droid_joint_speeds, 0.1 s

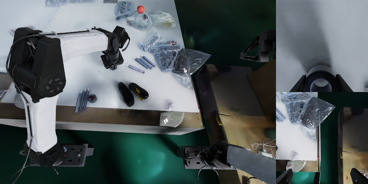R joints -13 76 98 -85 -6 -12, 270 -352 315, 47 1 -88, 0 -100 -1, 95. L joints -27 132 102 -48 -19 -51, 461 141 27, 32 20 -92, 45 -89 -4, 48. Camera 33 -5 548, 44 -1 -90, 2 -100 2

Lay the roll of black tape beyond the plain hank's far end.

[0.00, 0.00, 0.00, 0.00, 0.00, 0.00, 0.00, -0.27, -0.31, -0.37, 0.01, -0.05, -0.33, 0.69]
